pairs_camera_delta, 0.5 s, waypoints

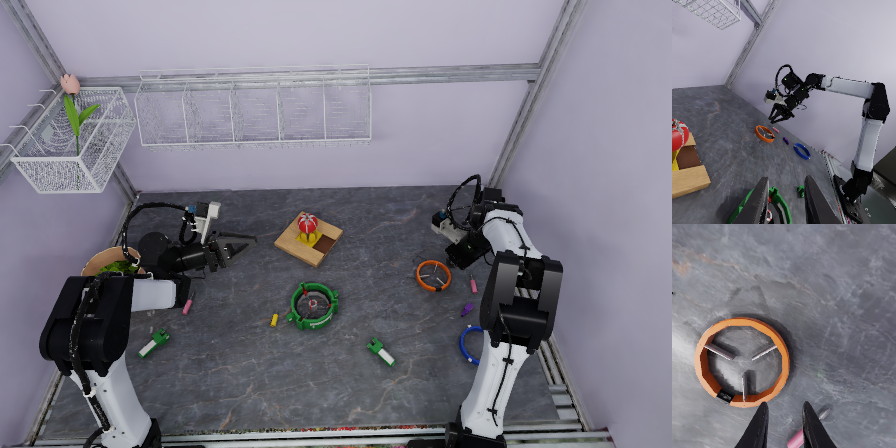R 306 97 988, -16 45 88, 80 -47 39, 25. L -188 39 840, 97 -24 7, 14 27 -95, 27. Camera 888, -1 -63 -78

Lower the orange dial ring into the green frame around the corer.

R: position x=-1 y=-1 z=+2 rotation rx=+0.3 ry=+0.0 rz=-0.1 grip=-1 | L: position x=+0 y=-2 z=-4 rotation rx=+0.7 ry=+0.0 rz=-0.1 grip=-1
